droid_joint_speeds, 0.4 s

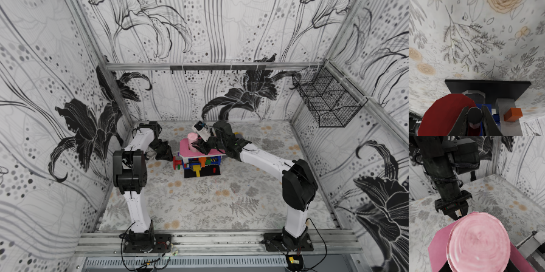R joints 40 109 88 -6 -22 -6, 386 103 237, 39 82 -42, 89 -45 -7, 39. L joints 0 117 94 -70 25 -93, 385 242 93, -1 -40 -92, 100 6 -4, 14. Camera -129 58 895, 64 0 -77, -1 -100 -1

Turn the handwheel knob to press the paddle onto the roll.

[0.00, 0.00, 0.01, -0.01, 0.00, 0.00, 1.00, 0.00, -0.02, 0.03, -0.14, 0.00, 0.00, 1.00]
